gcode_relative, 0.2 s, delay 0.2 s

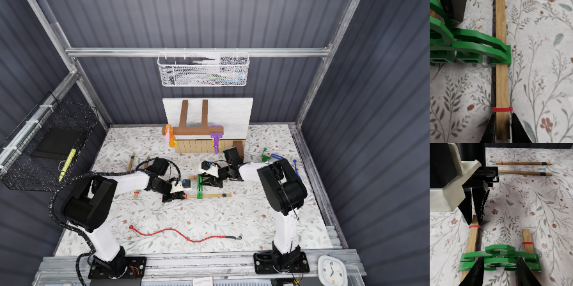R 331 -7 70, 1 88 -47, 100 -1 1, 34. L 278 87 21, 1 -61 -79, -100 0 0, 14. Camera -131 -53 891, 64 -2 -77, -2 -100 0

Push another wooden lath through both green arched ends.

T1 G91 G1 X0.0 Y0.0 Z0.0 A0.0 B0.0 C0.0 S0.0
T2 G91 G1 X0.6 Y-5.4 Z-0.1 A-0.1 B0.0 C0.1 S11.9
